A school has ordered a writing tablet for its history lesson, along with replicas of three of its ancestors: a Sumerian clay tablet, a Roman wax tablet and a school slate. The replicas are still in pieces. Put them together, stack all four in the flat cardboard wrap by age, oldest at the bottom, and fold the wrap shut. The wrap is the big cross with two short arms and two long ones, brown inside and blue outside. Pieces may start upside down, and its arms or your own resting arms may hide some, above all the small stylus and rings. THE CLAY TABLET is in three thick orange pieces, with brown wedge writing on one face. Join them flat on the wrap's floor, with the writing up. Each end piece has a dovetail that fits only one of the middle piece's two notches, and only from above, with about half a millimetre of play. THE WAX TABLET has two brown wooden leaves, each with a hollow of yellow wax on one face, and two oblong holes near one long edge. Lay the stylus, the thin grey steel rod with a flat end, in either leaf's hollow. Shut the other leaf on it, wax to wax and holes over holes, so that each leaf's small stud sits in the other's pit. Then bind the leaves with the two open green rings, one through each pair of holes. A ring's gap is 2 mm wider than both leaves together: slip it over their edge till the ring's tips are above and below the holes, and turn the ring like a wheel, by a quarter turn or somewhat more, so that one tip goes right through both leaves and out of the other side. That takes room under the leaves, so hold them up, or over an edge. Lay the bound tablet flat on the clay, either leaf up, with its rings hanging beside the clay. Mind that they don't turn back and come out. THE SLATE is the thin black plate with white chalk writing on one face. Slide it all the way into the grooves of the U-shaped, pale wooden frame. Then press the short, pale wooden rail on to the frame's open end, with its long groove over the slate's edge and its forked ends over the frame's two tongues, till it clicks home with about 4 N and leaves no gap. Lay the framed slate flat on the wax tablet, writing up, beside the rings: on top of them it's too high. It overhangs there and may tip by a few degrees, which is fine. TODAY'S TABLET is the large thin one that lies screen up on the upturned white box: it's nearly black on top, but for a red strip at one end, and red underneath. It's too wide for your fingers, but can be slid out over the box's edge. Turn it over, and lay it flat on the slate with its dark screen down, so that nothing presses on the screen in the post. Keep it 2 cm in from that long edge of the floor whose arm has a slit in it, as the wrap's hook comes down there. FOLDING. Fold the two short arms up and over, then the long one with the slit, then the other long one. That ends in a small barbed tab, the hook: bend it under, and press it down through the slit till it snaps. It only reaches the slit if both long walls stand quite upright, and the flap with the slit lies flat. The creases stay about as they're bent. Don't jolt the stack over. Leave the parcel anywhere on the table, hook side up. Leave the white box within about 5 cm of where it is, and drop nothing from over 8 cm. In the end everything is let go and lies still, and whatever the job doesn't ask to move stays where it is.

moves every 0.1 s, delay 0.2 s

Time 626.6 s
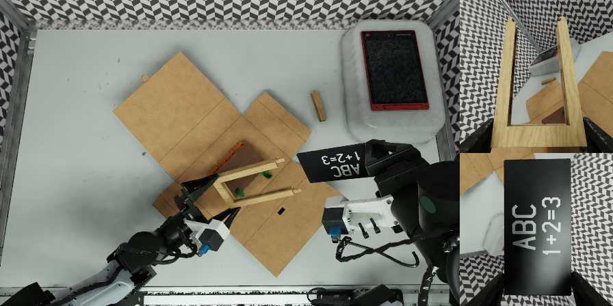C575 R558627280494571570452436560068 L502672273578499563551560438084

L503488500503501496490
L502491501502500497490
L502492501
L502494501
L502495502
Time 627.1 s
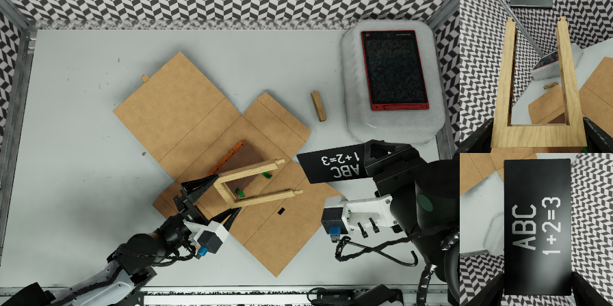C575 R558627280494571570452437561068 L502670272578495562552560439084

L502495502
L501495502
L501495502
L501495502
L501495502
L501495502
L501495502
L501496502
L501497502
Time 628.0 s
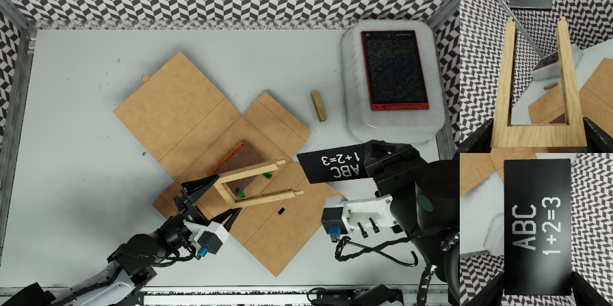C575 R558627280494571570453436561068 L502669272579495562552560439084

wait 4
R499501499499499500490
R498502499 L500500500
R497503498499498500490
R496504498
R496505498499498499490
